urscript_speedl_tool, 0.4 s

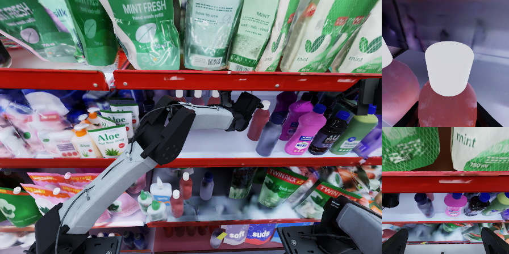R 390 181 329, -2 54 84, 100 -1 3, 92. L 115 390 612, -36 21 91, 93 0 37, 60. Camera 831, 2 64 77, 100 -3 0

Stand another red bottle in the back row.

speedl(in_tool([0.000, 0.000, 0.000, 0.00, 0.00, 0.00]), a=5) # right
rq_move(0) # right
speedl(in_tool([-0.007, 0.003, -0.037, 0.00, 0.00, 0.00]), a=5) # left
rq_move(48) # left
